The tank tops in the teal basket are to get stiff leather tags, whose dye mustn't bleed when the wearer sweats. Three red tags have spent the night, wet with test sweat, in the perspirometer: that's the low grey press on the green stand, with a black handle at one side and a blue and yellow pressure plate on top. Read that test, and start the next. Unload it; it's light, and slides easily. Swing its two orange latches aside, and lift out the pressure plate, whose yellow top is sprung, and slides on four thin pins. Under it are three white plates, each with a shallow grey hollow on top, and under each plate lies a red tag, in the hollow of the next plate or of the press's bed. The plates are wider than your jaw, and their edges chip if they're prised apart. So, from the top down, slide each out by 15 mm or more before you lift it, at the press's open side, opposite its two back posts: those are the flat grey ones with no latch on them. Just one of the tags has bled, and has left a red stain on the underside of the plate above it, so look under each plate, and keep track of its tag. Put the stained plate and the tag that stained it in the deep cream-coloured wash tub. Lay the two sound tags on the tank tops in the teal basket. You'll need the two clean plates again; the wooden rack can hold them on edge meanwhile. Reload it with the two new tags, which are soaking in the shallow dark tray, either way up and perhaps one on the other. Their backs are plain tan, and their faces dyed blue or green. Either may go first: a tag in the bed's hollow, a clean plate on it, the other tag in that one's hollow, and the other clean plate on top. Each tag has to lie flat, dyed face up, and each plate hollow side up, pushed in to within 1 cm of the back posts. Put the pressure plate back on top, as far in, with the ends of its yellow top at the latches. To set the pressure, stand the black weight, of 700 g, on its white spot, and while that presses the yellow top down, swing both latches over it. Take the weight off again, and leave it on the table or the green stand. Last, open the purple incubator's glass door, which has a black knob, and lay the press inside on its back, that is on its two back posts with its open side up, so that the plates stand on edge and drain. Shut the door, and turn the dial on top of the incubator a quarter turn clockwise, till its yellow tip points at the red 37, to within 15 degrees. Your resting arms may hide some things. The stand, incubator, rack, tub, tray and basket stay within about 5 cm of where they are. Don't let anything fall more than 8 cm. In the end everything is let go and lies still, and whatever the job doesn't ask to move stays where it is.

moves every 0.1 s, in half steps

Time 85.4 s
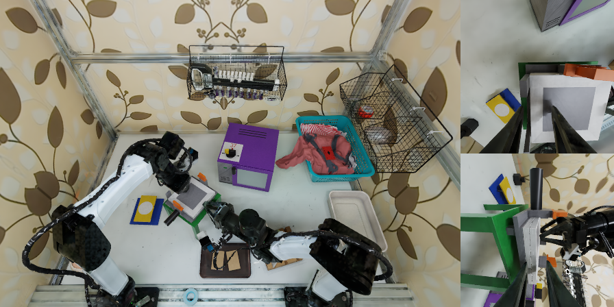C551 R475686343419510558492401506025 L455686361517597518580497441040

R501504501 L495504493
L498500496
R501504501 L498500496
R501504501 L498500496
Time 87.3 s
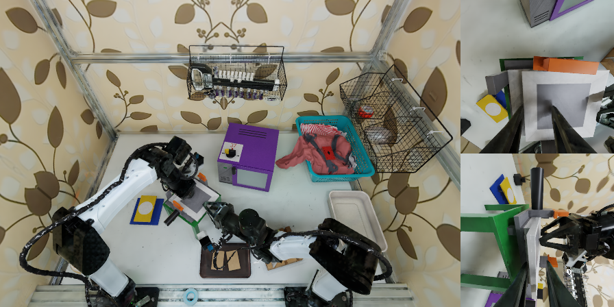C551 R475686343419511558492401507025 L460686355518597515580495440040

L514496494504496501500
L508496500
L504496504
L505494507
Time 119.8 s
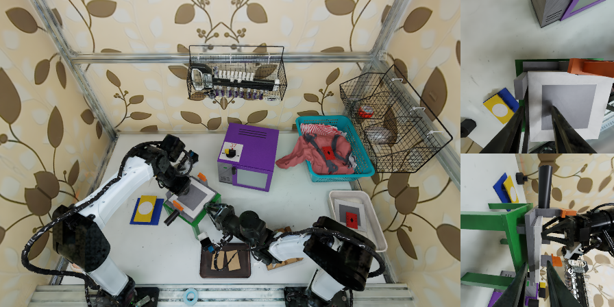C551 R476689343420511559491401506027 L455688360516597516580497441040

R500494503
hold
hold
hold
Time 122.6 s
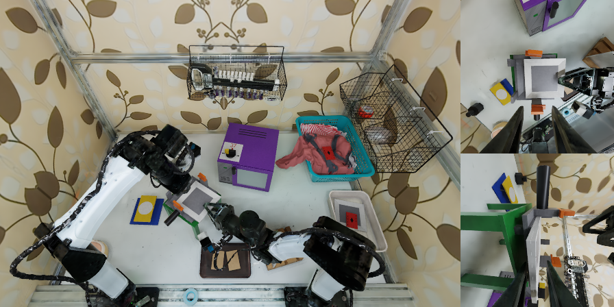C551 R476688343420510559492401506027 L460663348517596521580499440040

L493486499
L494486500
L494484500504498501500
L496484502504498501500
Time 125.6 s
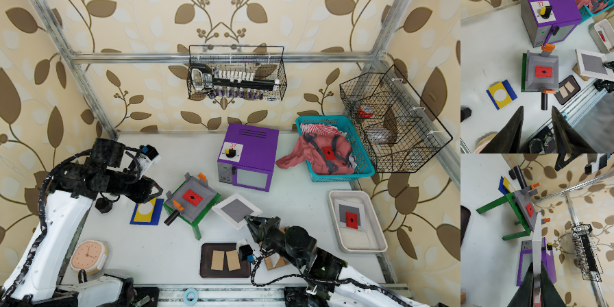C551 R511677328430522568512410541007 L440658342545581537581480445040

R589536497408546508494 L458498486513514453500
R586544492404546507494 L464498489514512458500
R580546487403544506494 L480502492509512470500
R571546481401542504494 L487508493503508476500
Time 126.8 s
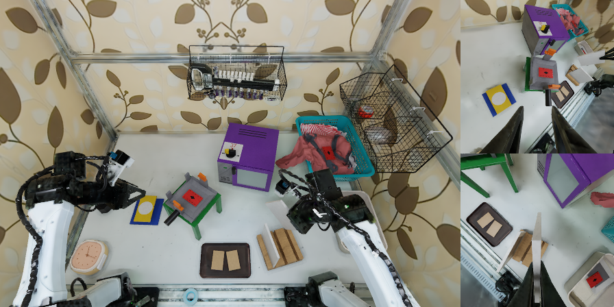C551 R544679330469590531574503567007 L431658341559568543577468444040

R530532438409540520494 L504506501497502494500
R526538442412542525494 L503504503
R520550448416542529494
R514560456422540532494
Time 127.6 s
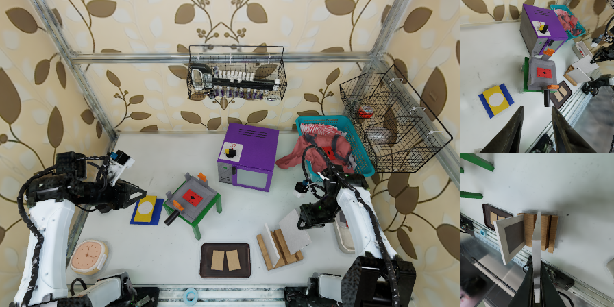C551 R553692327460591495588540526007 L431659341561568541576466444040

R485504472483498509494
R485504470483498509494
R486504468483498509494
R486504468483498509494
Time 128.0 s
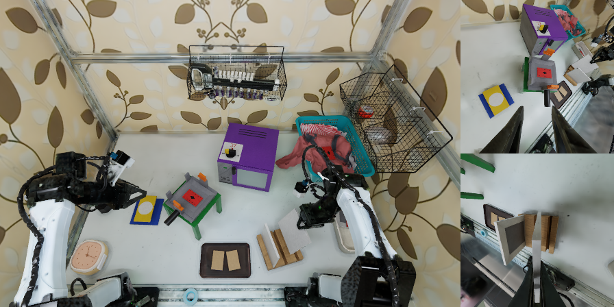C551 R553692326459591495588541525007 L431659341561568541576466444040

R487502469485498508494
R490502475486498506494
R494500483492498503494
R498500490494498500494
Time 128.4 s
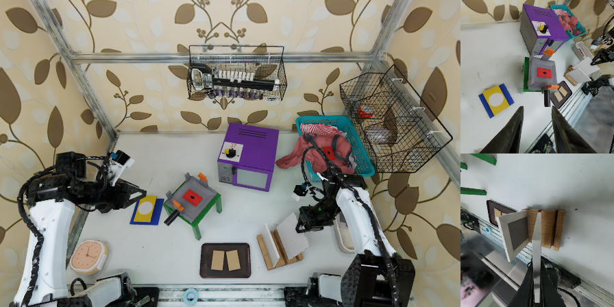C551 R551693324456589490586545522007 L431658341561567541576466444040

R500500494
hold
hold
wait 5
R497508506501502499494
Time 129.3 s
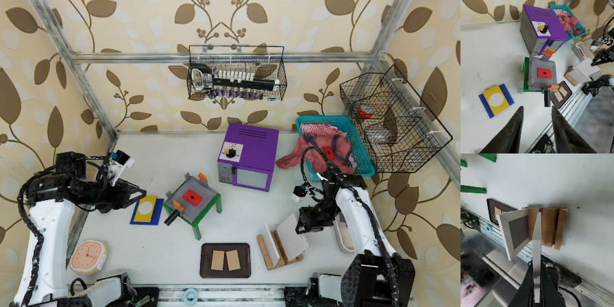C551 R551693323456589488586545523007 L431658341561567542576466444040

R493514507504502498494
R488520508506504497494
R486522509506504497494
R488518508507504495494
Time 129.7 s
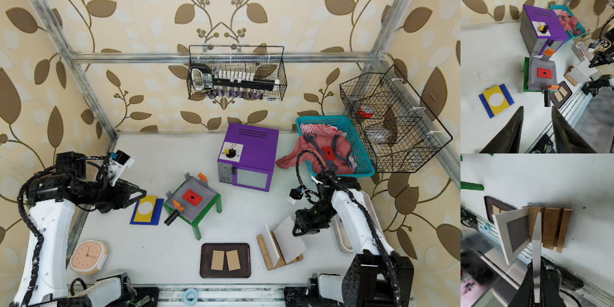C551 R549696322457589486586545524007 L431658341561567542576466444040

R489512506506504497494
R495506506506504497494
R500502508506506497494
R502500510506506497494
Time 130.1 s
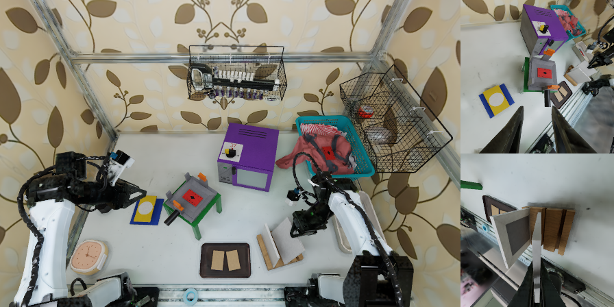C551 R547697322457589486586545524007 L431659341561568542576466444040

R503498508506506497494
R502498507506504497494
R503498506506504497494
R503500506504504498494
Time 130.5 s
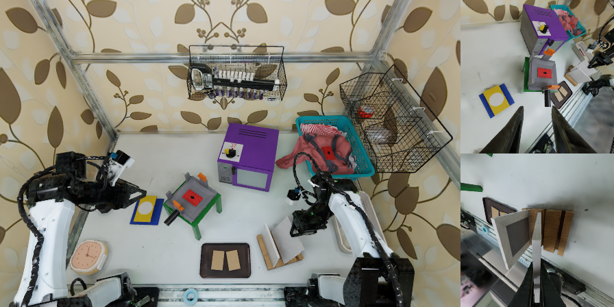C551 R547697322458590488586544524007 L431659341561568542576466444040

R504500504
R503502503
hold
hold
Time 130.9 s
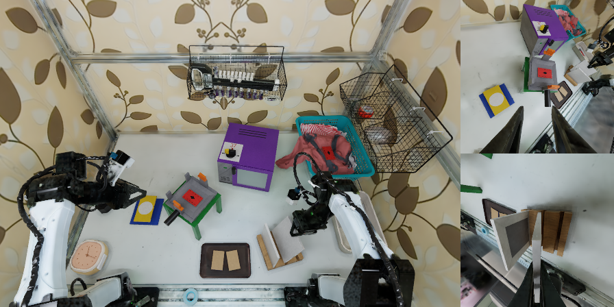C551 R547697323458590489587544524007 L431659341561568542576466444040

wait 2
R501502501
R503504503501498499494
R504506501
R506508503
R506508503
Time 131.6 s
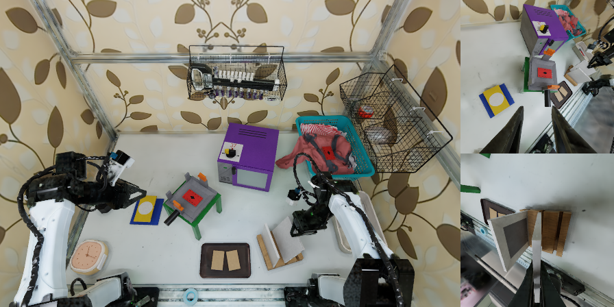C551 R548698323458590489587543524007 L431659341561568542576466444040

R507508504
R506510503
R506510503
R504510504
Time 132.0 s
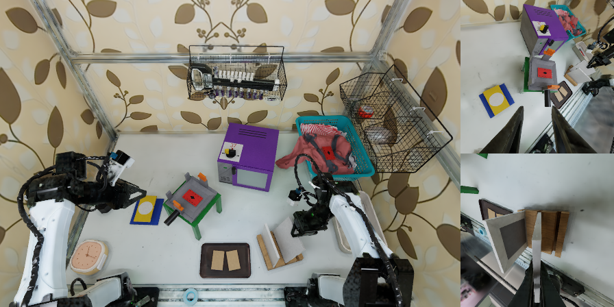C551 R548699323459590490587543523007 L431659341561568542576466444040

R504510504
R506512503
R506512503
R507510504
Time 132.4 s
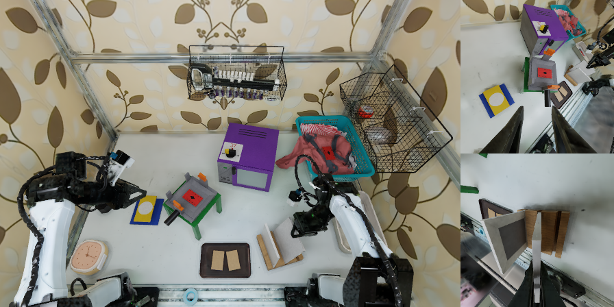C551 R549700322458590490587544523007 L431659341561568542576466444040

R506508505
R506508505
R506508505
R506508505
R506506505
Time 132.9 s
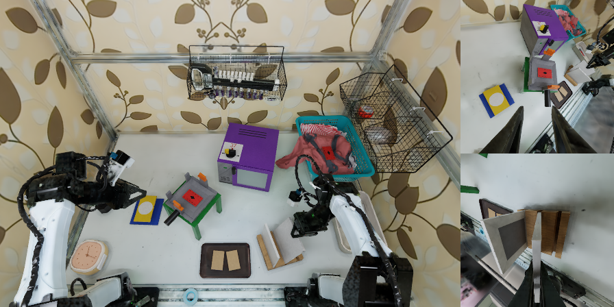C551 R549700322457590490587544523007 L431659341561568542576466444040

R504506504
R503506503
R503506503
R503506503
R503506503
R503504503
R503506503
R503506503
R503504503
R503504503
R503504503
R503504503499498499514
R503506503499498499510
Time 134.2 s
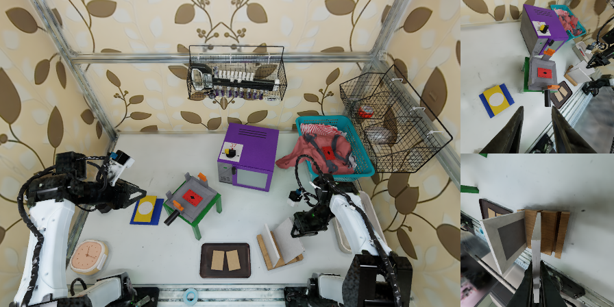C551 R549700323457590489587544523009 L431659341561568542576466444040

R503504503500498500507
hold
R500496497
R500496497
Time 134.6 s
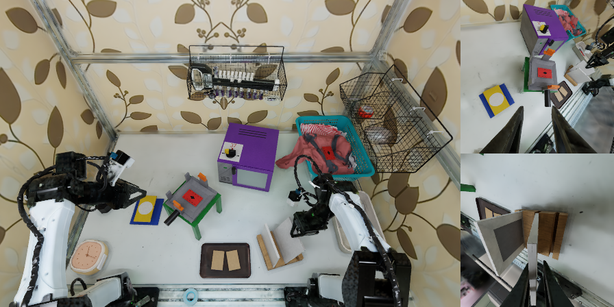C551 R549701323458590489587543525017 L431659341561568542576466444040

R500496497
R499498499500508492500
R497498500502512483500
R489500500507516469500
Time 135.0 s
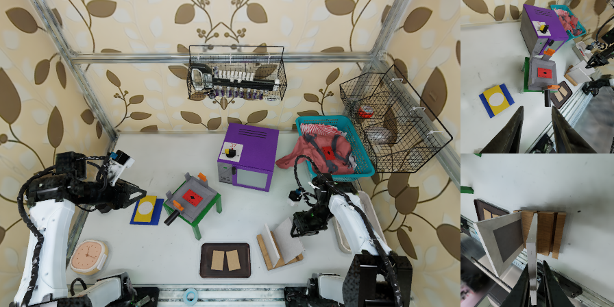C551 R549701323462592491589539524017 L431659341561568542576466444040

R482500499510520460500
R476504497511518458500
R479508500510518460500
R482510499510516463500
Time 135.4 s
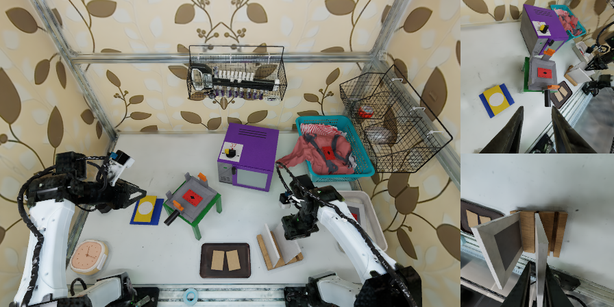C551 R544701321481598496595519526017 L431659341561568542576466444040

R482510499510514466500
R484508499507510474500
R486506498505508483500
R493506502501506490500
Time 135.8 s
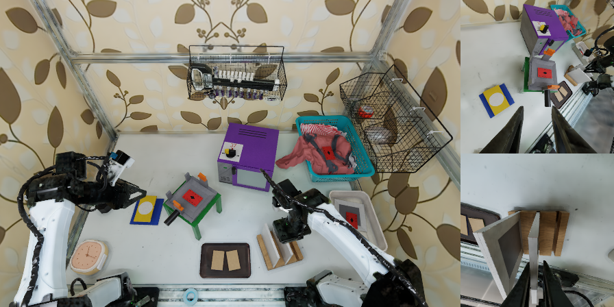C551 R541702320492600500596508527017 L431659341561568542576466444040

R493504502500504494500
R498486496496504496500
R502470489494504495500
R486432498497498497513
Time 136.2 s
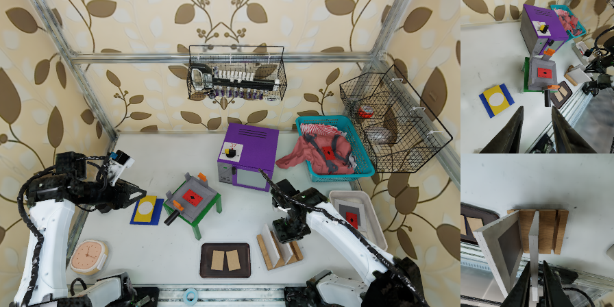C551 R541700320494600499596506526019 L431659341561568542576466444040

R471404506501494499513
R422402529509480505516
R389416545516470509509
R365440550517466511514
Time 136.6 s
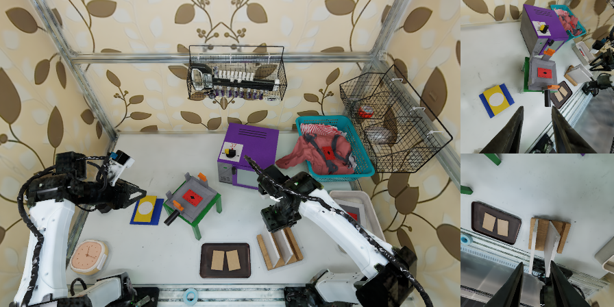C551 R528686325490599504591508540040 L431659341561568542576466444040

R355450555520466510510
R351456556525466512514
R347458558527466512509
R347458555527464512512
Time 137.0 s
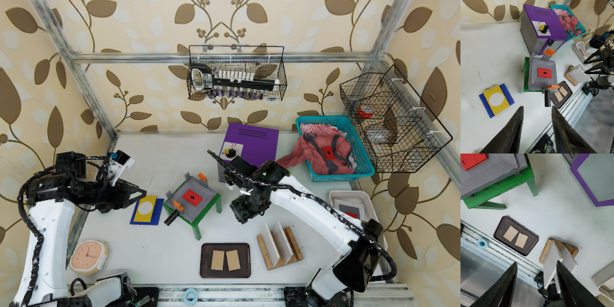C551 R505680333484598511581507558057 L431659341561568542576466444040

R347458555527462512508
R348460556529462513505
R350464558528462514500
R369472554526466513500
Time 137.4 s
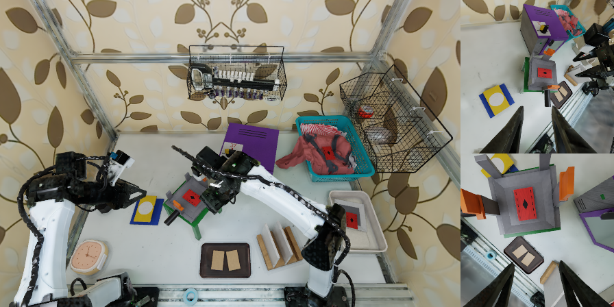C551 R482674342475595519568503573063 L431659341561568542576466444040

R386478550523472513500
R421486536516482509500
R440488527512488508500
R461490513507494507500
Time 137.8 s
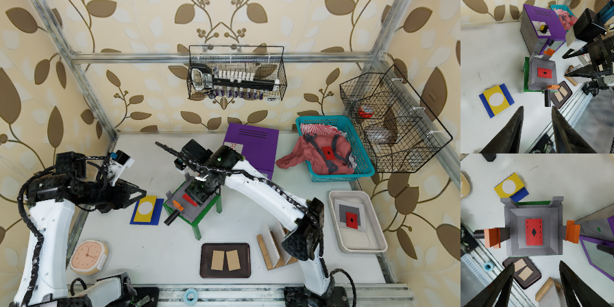C551 R472673348470593523561501579063 L431659341561568542576466444040

R472494504506496505500
R479496500504498504500
R479496500
R479496500
R479496500
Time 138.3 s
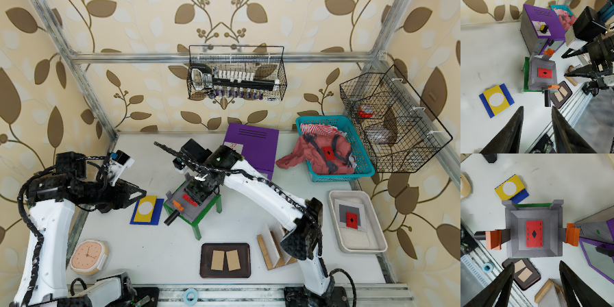C551 R471673348469592523560500580063 L431659341561568542576466444040

R480496501
R485498502
R490498505
R497500503
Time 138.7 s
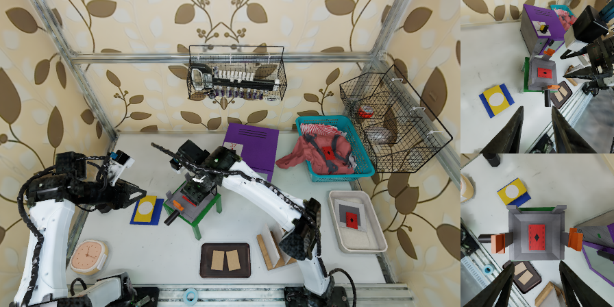C551 R469672348468591524560500580063 L431659341561568542576466444040

hold
hold
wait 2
R499512501496500496500
R496524504494500492500
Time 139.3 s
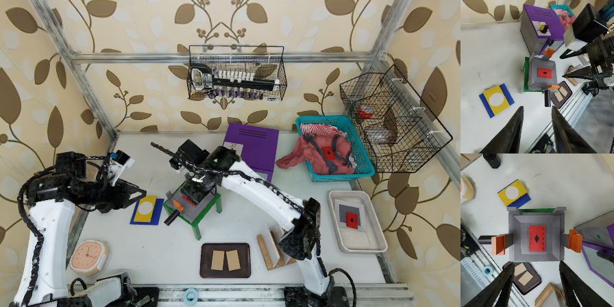C551 R468672349467591524560500580063 L431659341561568542576466444040

R479554516489500485500
R470580524485500481500
R469584525489500485500
R478580518494500492500
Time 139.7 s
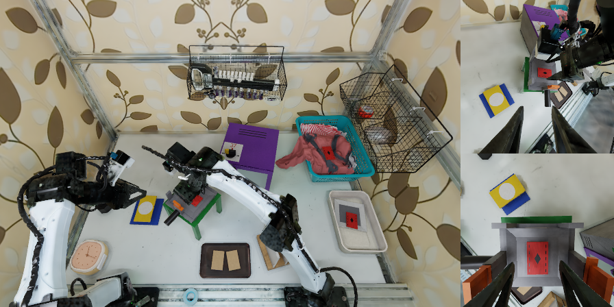C551 R462684353473594520559500580063 L431659341561568542576466444040

R499552504496500496500
R504532501499500499500
R508508500
R511504497499500499500
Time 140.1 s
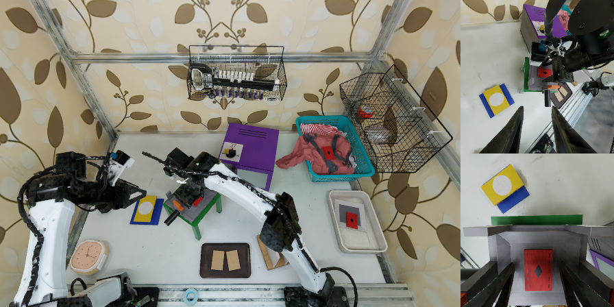C551 R461689354474595519559500580063 L431659341561568542576466444040

R513504495
R514504497
R513504495
R514504497
R514504497
R513504495
R513504495
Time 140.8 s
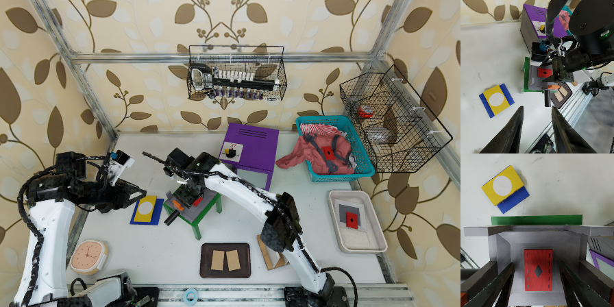C551 R461689354474594520559500580063 L431659341561568542576466444040

R511504494
R511504494
R510504493
R508504494
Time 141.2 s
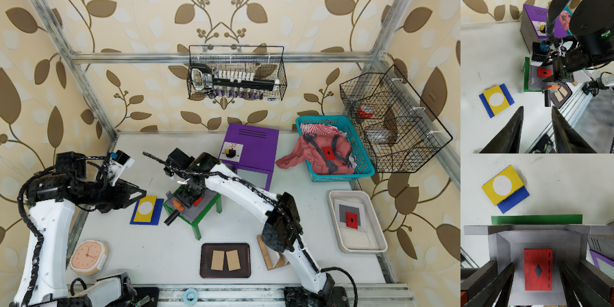C551 R461689353474594520559500580063 L431659341561568542576466444040

R505504494
R505502494
R505502494
R506502497
R504502498
hold
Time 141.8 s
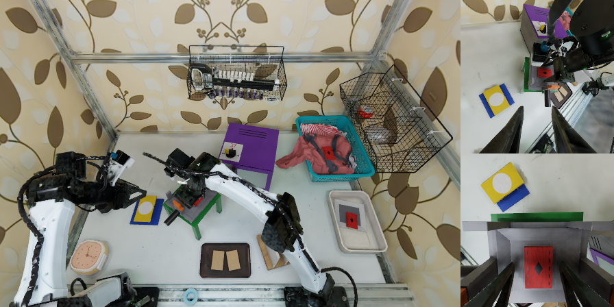C551 R462689353474595519559500581063 L431659341561568542576466444040

hold
hold
R500502500499500499483
R500502500499500499483
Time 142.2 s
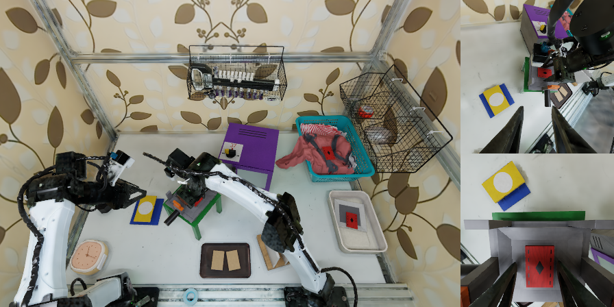C551 R462690352474595518559501581052 L431659341561568542576466444040

R500502503501502499470
R499502507503502500479
R499486507504502501488
R500472506504502501488
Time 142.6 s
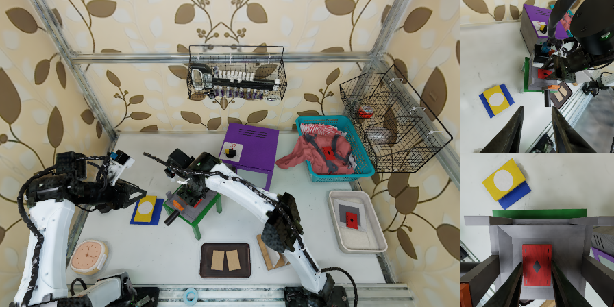C551 R462690352475595517559501581039 L431659341561568542576466444040

R506430503515504514488
R503390503525504531490
R529358492525512531490
R549324485525518531490
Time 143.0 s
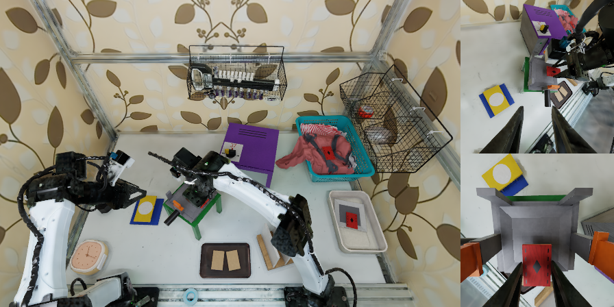C551 R470681348475595520561499580039 L431659341561568542576466444040

R569318496525530526490
R591336502519538518490
R609372532518546513490
R624404560516552509490
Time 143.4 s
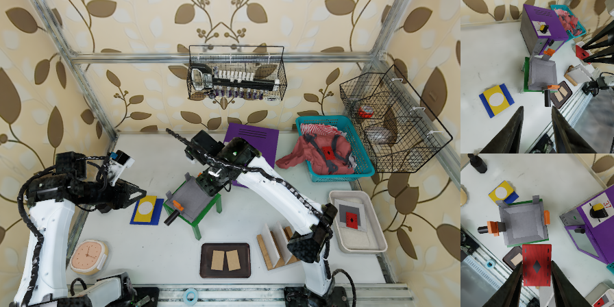C551 R484659349475591532573496568039 L431659341561568542576466444040

R634442582513556504490
R626462594514554502490
R619482595511550502490
R617494594510546501490
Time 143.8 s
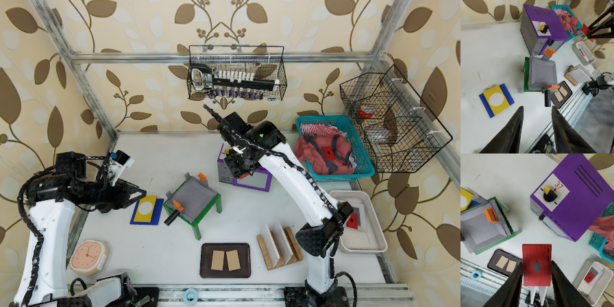C551 R507659363491592537589491545039 L431659341561568542576466444040

R620504591507544501490
R619508592507542501490
R619514592506538503490
R618522597504536501490
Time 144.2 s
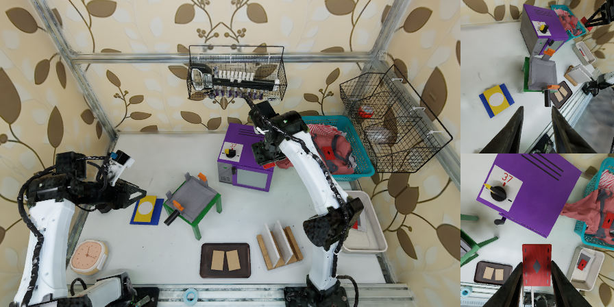C551 R530662374503594535597489522039 L431659341561568542576466444040

R615532605504532501490
R611534613506530500490
R609522621515528498490
R610512628525526496490
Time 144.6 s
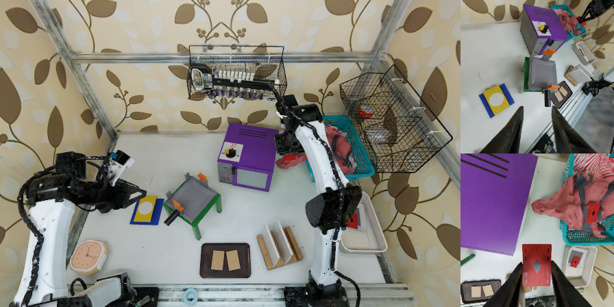C551 R552671388512595528599487503039 L431659341561568542576466444040

R612508635532528489490
R615508646537528483490
R616508655546530474490
R619510655549532467490
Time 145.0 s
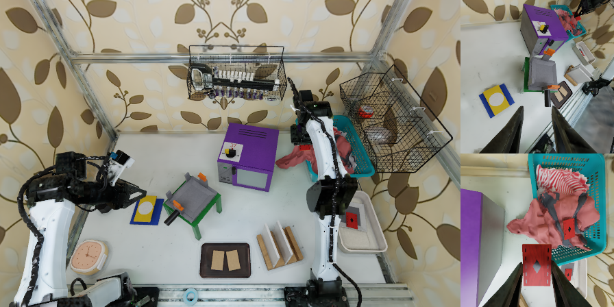C551 R571678405526591533597478486039 L431659341561568542576466444040

R620508653555538461490
R623500659562540456490
R614504645560538458490
R608506628558536463490
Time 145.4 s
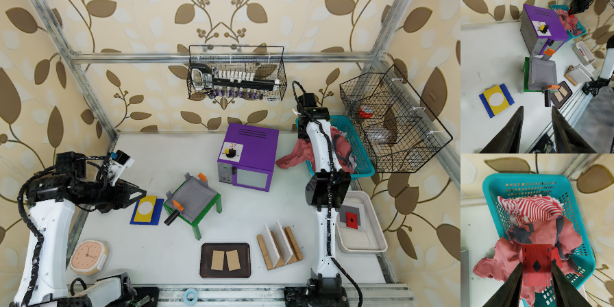C551 R588687423548578540587463467039 L431659341561568542576466444040

R582510597546524477490
R561516572535512489490
R542514549525506496490
R530506538520502496490
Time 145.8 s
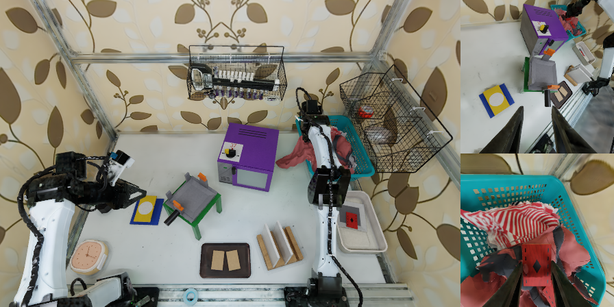C551 R597696429556573541582460460039 L431659341561568542576466444040

R517480535521502498490
R514478526518502498490
R512478525518502498490
R512478525518502498490
